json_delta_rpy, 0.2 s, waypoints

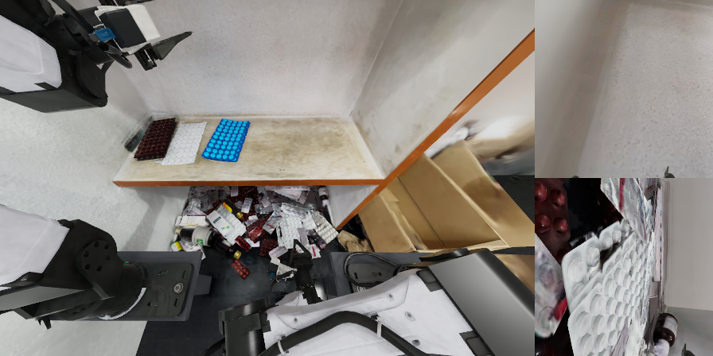R 128 -101 43, 93 12 -35, 36 -10 93, 65. L 375 158 640, 49 -87 11, -8 -17 -98, 41. Camera 1 1 688, 58 1 -81, 0 -100 -1

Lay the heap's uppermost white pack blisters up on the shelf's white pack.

{"right": {"position": {"x": 3.3, "y": 0.3, "z": 0.1}, "rotation": {"roll": -0.3, "pitch": -0.5, "yaw": -1.1}}, "left": {"position": {"x": 0.1, "y": -0.2, "z": 0.2}, "grip": 0.46}}
